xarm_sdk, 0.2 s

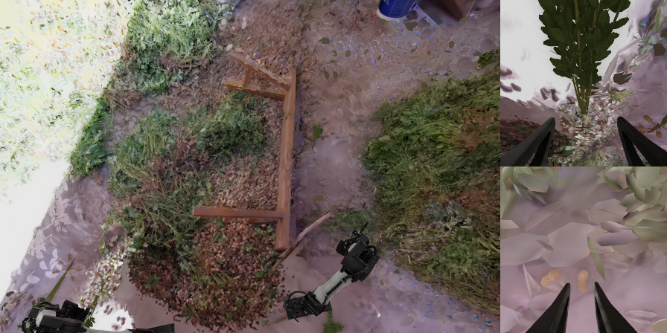R 220 -658 0, 16 -14 -98, -67 -75 0, 33. L 175 706 59, 12 -8 -99, 46 89 -2, 85. Camera 70 -101 1520, 44 -8 -89, -18 -98 0
right.set_servo_cartesian([220.0, -657.7, -0.4, -179.8, -12.5, -41.8])
right.set_gripper_position(296)
left.set_servo_cartesian([175.0, 706.3, 59.1, -178.8, 8.3, 153.1])
left.set_gripper_position(768)

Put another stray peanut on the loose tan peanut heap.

right.set_servo_cartesian([224.5, -665.2, 1.4, -180.4, -14.2, -41.2])
right.set_gripper_position(292)
left.set_servo_cartesian([175.0, 706.3, 59.3, -178.8, 8.3, 153.1])
left.set_gripper_position(765)
